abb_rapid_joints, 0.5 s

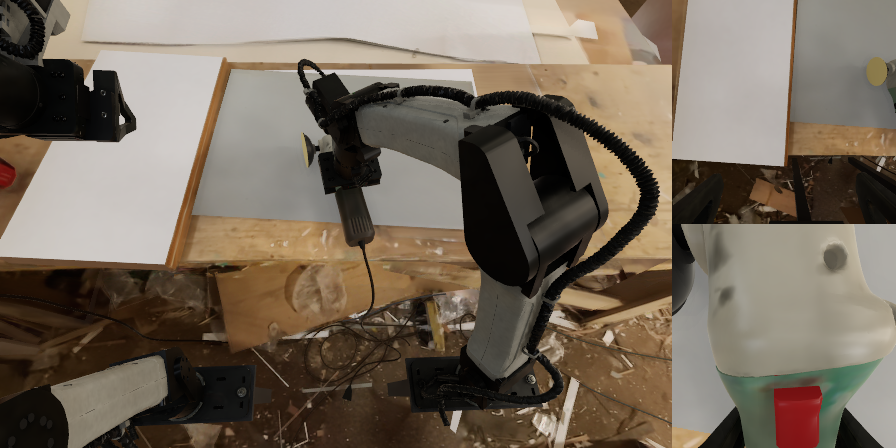R joints 30 114 82 -47 6 19, 364 -42 42, 21 1 -98, 17 -98 3, 55. L joints 13 76 99 -83 6 12, 279 275 312, 50 1 -86, -2 -100 -2, 94. Camera -11 6 608, 45 -4 -89, -4 -100 2
T_ROB_R: MoveAbsJ [30.0,113.6,81.7,-47.4,5.8,19.1], vmax, fine, tool0;
T_ROB_R: g_MoveTo 54.8;
T_ROB_L: MoveAbsJ [12.6,76.3,99.1,-82.8,5.7,12.3], vmax, fine, tool0;
T_ROB_L: g_MoveTo 94.0;

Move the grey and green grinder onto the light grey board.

T_ROB_R: MoveAbsJ [30.0,111.8,77.7,-43.1,4.5,18.9], vmax, fine, tool0;
T_ROB_R: g_MoveTo 94.0;
